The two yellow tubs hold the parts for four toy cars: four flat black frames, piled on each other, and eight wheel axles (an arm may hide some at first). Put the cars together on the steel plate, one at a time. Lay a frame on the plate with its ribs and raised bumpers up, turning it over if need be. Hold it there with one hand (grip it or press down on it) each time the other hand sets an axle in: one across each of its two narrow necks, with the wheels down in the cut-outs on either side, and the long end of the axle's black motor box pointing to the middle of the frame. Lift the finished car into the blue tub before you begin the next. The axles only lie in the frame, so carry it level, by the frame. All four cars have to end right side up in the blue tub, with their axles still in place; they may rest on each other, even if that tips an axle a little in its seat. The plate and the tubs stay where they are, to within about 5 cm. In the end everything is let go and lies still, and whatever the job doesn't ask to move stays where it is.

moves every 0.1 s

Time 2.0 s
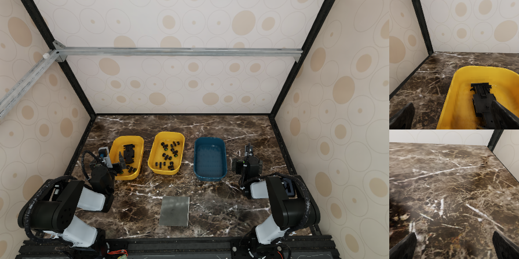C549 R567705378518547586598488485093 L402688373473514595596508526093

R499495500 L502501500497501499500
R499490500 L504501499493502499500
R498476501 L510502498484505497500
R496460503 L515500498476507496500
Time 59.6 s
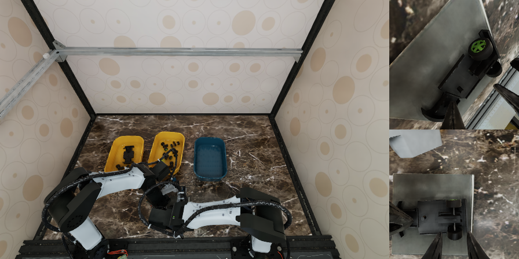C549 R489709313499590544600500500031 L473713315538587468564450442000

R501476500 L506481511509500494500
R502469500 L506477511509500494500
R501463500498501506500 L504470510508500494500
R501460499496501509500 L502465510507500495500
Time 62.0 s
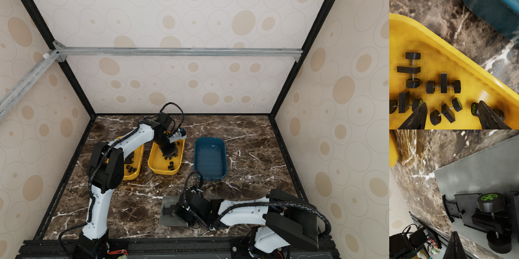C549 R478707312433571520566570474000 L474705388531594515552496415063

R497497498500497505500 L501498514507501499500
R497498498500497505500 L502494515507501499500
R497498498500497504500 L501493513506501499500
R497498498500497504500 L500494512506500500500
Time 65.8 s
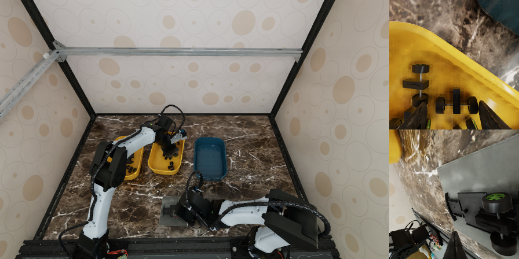C549 R478707312429568518564573475000 L475710393533592522552502414063

L501512496
L500511494
L500512493498501501500
L499512493497501501500
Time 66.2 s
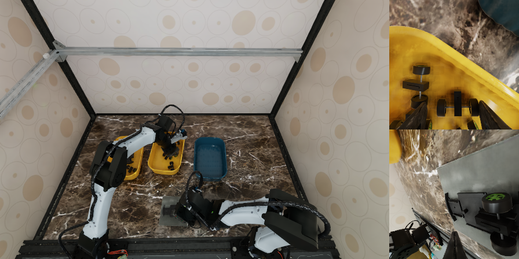C549 R478707312429568518564573475000 L475711394533591523552503414063

L499512493497501501500
L499511493497501502500
L500510493497501501500
L500509493
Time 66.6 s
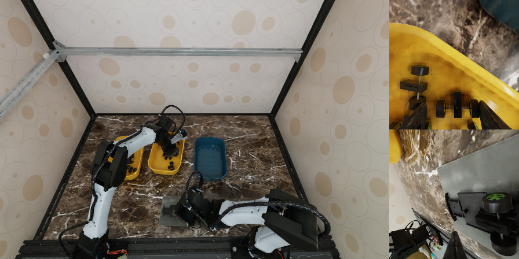C549 R478707312429568518564573475000 L475711394533592522551502414063

L499509493
L500508493
L500508493
L500508493
L499508493
L500508493
L499508493
L500508493
L500508493
L500508493
L499508493
L500508493
L500508494
L500507494
L500506495
L500506495
L500505495
L500505495
L500505495
L500505495
L500505495
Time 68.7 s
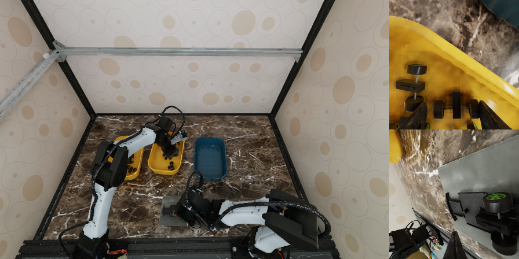C549 R478707312429568518564573475000 L475712394533592521551502414063

L500505495
L501503496
L501502498
hold
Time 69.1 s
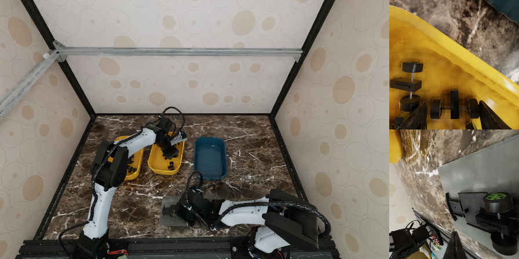C549 R478707312429568518564573475000 L475713393532592520551501414063

hold
L501500499500500500495
L501500500500500500495
L500500500500500500493
L500500500500500500493
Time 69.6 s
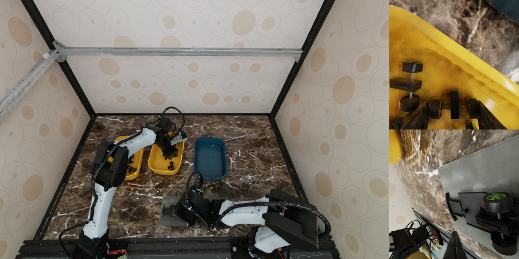C549 R478707312429568518564573475000 L475713393532592520551501414055

L500500500500500500493
L501500500500500500493
L500500500500500500493
L500500500500500500493
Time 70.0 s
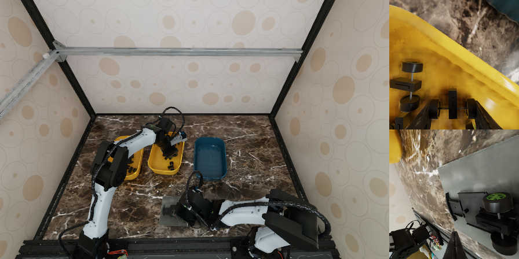C549 R478707312429568518564573475000 L475713393532592520551501414050

L500500500500500500495
L501500500500500500506
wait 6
L500498500
L500497500
L500492500
L500487500
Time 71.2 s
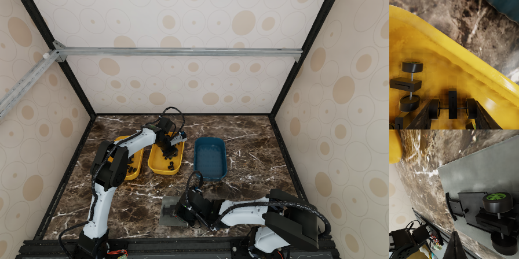C549 R478707312429568518564573475000 L475713393532592520551501414050

L500483500
L500479500
L500478501
L501479502
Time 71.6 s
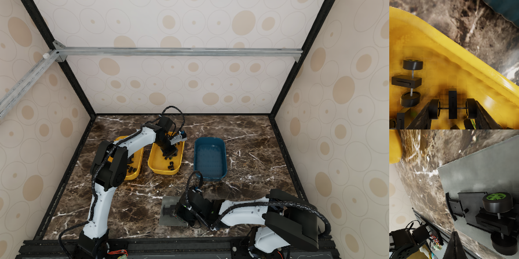C549 R478707312429568518564573475000 L474712392531593519551500414050

L501481502
L501481503
L501483503
L501483503
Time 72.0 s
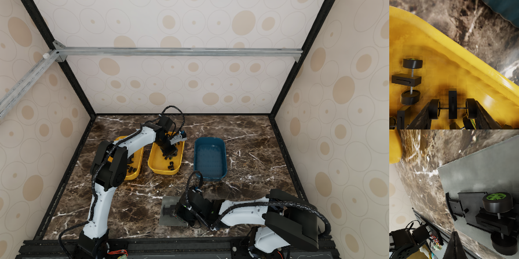C549 R478707312429568518564573475000 L474711392531593518551500414050

L501483503503500499500
L502483503503500499500
L502483503503500499500
L501483504503500499500
L501483503503500499500
L501483503503500499500
L501483503503500499500
L501483503503500499500
L501483503503500499500
L502483504503500499500
L502484504503500499500
L501486503503500499500
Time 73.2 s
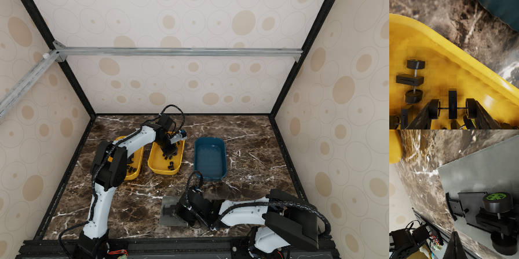C549 R478707312429568518564573475000 L474710392531593518551500414050

L500489501
L500490501
L500490501
L500490501
L500489501
L500490501
L500490501
L500490501
L500490501
L500485501
L500480501
L500470501
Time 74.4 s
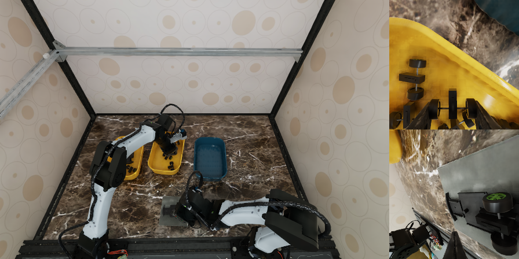C549 R478707312429568518564573475000 L474708392531593519551500414050

L500463502
L500452500
L499445498
L495446490500501500500
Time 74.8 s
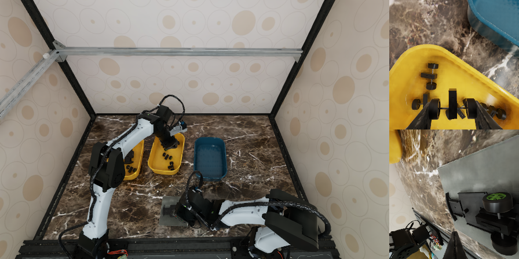C549 R478707312429568518564573475000 L475694394533592522551502414050

L492450483499502500500
L484468465498505498500
L480481454498508497500
L478498439499511494500
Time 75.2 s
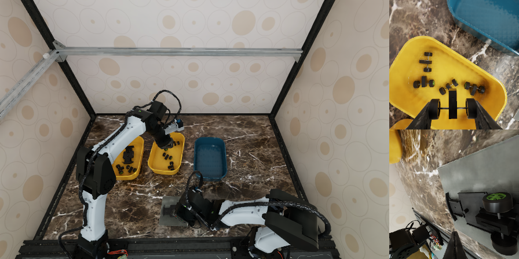C549 R478707312429568518564573475000 L471683383534592519547501412050

L480505440501513491500
L485512438504515489500
L491513438506516487500
L500513434507517486500
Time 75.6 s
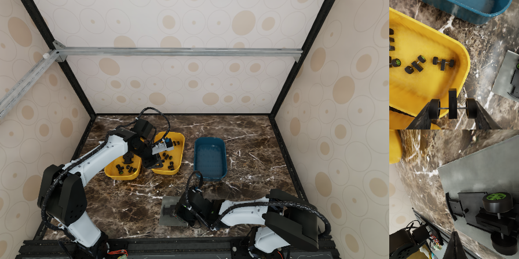C549 R478707312429568518564573475000 L462686358542590513535497406050

L507512433507518485500
R500502500 L516510436506518485500
R500503500 L524511436505518486500
R500507500 L528513437504517487500
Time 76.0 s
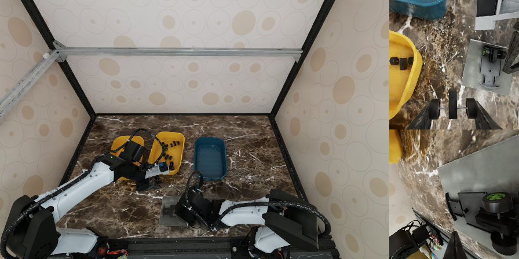C549 R478707312429568518564573475000 L464690335553584510519500402050

R500511500 L529516438503515487500
R500515501 L526522451501511489500
R499519501 L523526464500507490500
R499517501 L517531483500503492500
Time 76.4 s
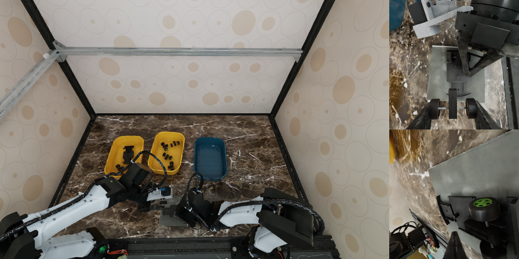C549 R479711312430569517565572475000 L469697318560580504505501400050

R497513501 L512533494500500494500
R496508502 L510527502500499494500
R496506502 L510523504500499495500
R497505501 L509518502499500496500
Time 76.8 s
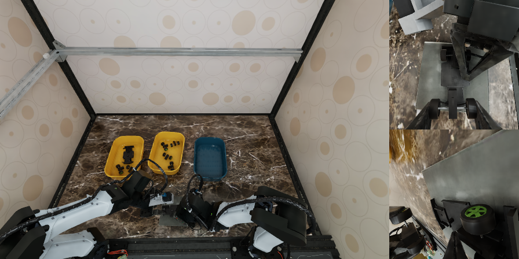C549 R478713312429568518564573475000 L471705317562578505505502400050

R499505501 L507514501499500497500
R501507500500500499500 L506510499498501497500
R503509499500500498500 L504509497498501498500
R506513498499500496500 L503509496497501499500
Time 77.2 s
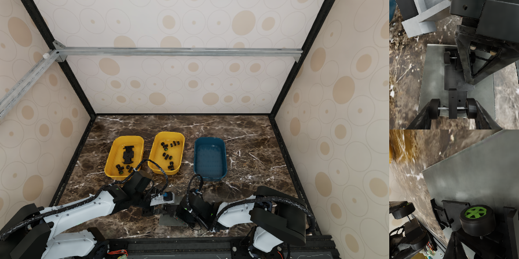C549 R478713312429568518564573475000 L472706319564577507506504400050

R508515497498500494500 L502510495497501499500
R508515496498500494500 L502510495496501499500
R509517496498500493500 L502510494496501499500
R509517496498500493500 L502510494496501500500
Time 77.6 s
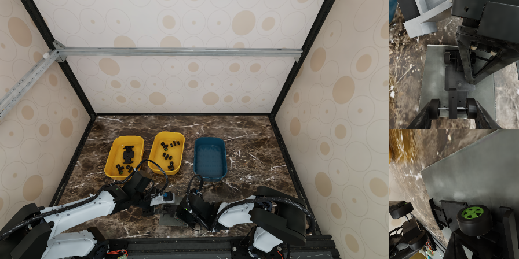C549 R478714312429568518564573475000 L472706319564577507506504400050

R509517496498500493500 L501510494496501500500
R509517496498500493500 L501509494496501500500
R509517496498500493500 L501509494496501500500
R509516497498501494500 L501509494496501500500
R510516497498501493500 L501510494496500500500
R511516497498501493500 L501510494496500500500
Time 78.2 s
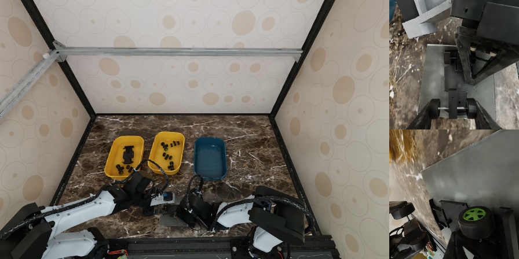C549 R478714312429568518564573475000 L472706319564577507506504400050

R511516497497501493500 L501508495497501499500
R511516497497501493500 L502506496
R511516497497501493500 L502506496
R510516496498500493500 L502506496
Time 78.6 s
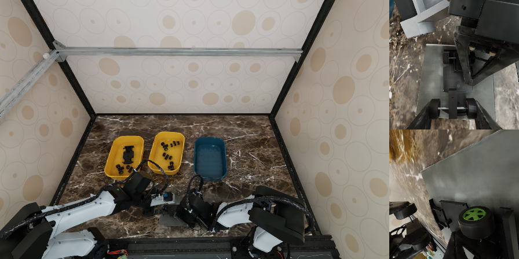C549 R478714312429568518563573475000 L472706318564577506505504400050

R510516496498500493500 L501507496
R510516496498501493500 L501507496
R511516497497501493500 L501507496
R511516497497501493500 L501506496
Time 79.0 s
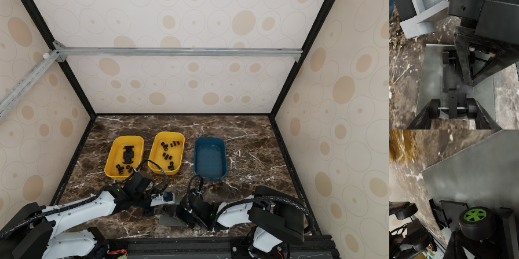C549 R478714312429568518563573475000 L472707318564576506505503400050

R511516497497501493500 L501506496
R511516496497500493500 L501505496
R511516496497500493500 L501504497
R511516495497500493500 L501504497
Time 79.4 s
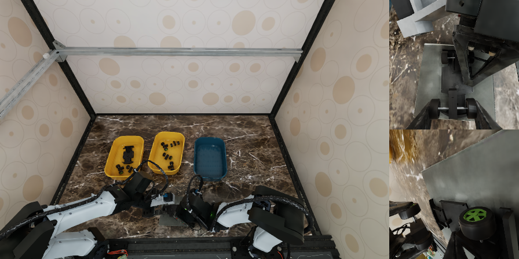C549 R478714312429568518563573475000 L472707318564576506505503400050

R511516495497500493500 L501504497
R511516495497500493500 L501503497
R511516495497500493500 L501503497
R511516495497500493500 L501503498
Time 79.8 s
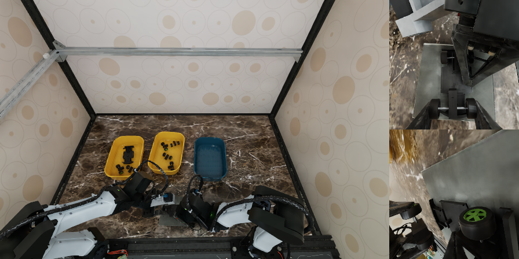C549 R478714312429568518563573475000 L472707318564576505505503400050

R511516495497500493500 L501503498
R511516495497500493500 L500503498
R511516495497500493500 L500502498
R511516495497500493500 L500502498
R511516495497500493500 L500502498
R511516495497500493500 L500503497499499498500
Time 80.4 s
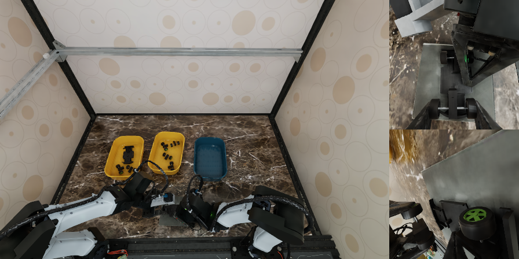C549 R478714312429568518563573475000 L472708318565576505505502400050

R511516495497500493500 L500505496
R511516495497500493500 L500505497500499497500
R511516495497500493500 L502503499501499496500
R511516495497500493500 L503502500502499496500
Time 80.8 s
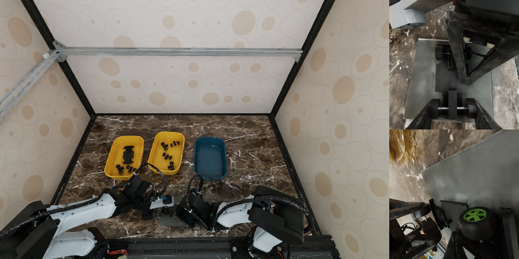C549 R478714312429568518563573475000 L471710316565576505506501400050

R511516495497500493500 L503501501502499496500
R511516495497500493500 L503500502501499497500
R511516495497500493500 L503499502
R511516495497500493500 L503498502
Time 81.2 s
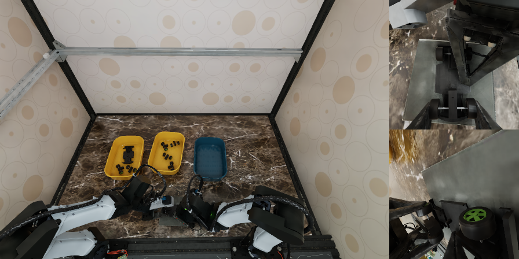C549 R478714312429568518563573475000 L472711317567574506507502400050

R511516495497500493500 L502499501
R511516495497500493500
R511516495497500493500
R511516495497500493500
R511516495497500493500
